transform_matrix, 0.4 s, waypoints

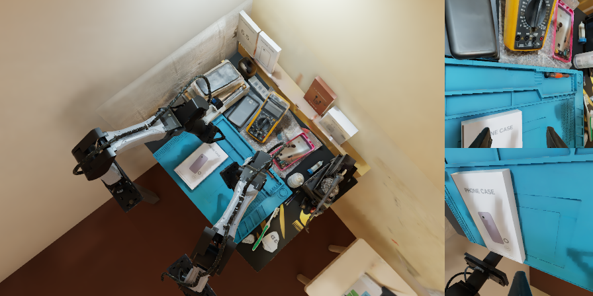R 319 -4 96, -23 47 -86, -7 -88 -46, 0. L 392 127 118, 48 -46 -75, 6 -83 55, 51. Camera 205 -138 1392, 13 16 -98, 78 -62 0
right matrix: 0.972 -0.070 -0.226 0.319 0.044 -0.883 0.466 -0.004 -0.232 -0.463 -0.855 0.096; gripper: 0.000
left matrix: 0.872 0.065 0.485 0.392 0.315 -0.833 -0.455 0.127 0.374 0.550 -0.747 0.118; gripper: 0.051

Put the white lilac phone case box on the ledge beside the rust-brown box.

right matrix: 0.998 0.054 -0.038 0.351 0.066 -0.868 0.493 0.024 -0.007 -0.494 -0.869 0.058
left matrix: 0.937 -0.163 0.310 0.328 0.002 -0.884 -0.468 0.148 0.350 0.439 -0.828 0.068; gripper: 0.035
